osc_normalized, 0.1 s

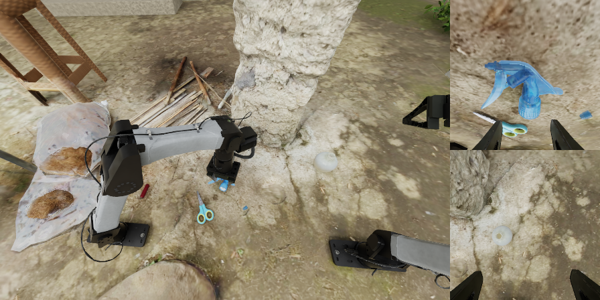R 275 -447 316, 48 0 -88, -2 -100 -1, 92. L 197 55 56, -22 6 -97, -23 -97 0, 52. Camera -24 8 622, 53 7 -84, 8 -100 -4

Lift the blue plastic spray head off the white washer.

[0.000, 0.000, 0.000, 0.000, 0.000, 0.000, -1.00, -0.010, -0.002, -0.032, 0.000, 0.000, 0.000, -0.12]
